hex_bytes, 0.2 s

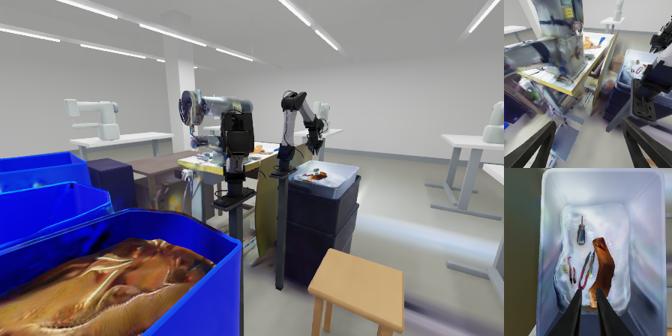R 438 300 1523, 26 89 37, 82 0 -57, 21. L -66 185 1127, 13 38 92, 99 0 -14, 91. Camera 369, 0 26 97, 100 0 0

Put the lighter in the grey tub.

done
